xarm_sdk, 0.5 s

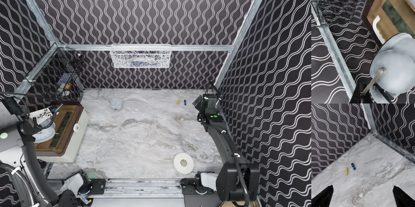R 390 -359 245, 80 -31 -52, -53 -76 -37, 95. L 189 471 389, 54 61 -58, -47 -36 -81, 5. Camera -118 -55 883, 63 -1 -78, -1 -100 1
right.set_servo_cartesian([389.8, -359.0, 245.3, -144.9, -50.5, -63.3])
right.set_gripper_position(850)
left.set_servo_cartesian([189.1, 470.8, 389.3, -125.8, 5.5, -45.2])
left.set_gripper_position(45)

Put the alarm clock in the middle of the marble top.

right.set_servo_cartesian([389.8, -359.0, 245.4, -144.9, -50.5, -63.3])
left.set_servo_cartesian([207.2, 436.5, 388.1, -126.5, 5.5, -48.6])
left.set_gripper_position(0)
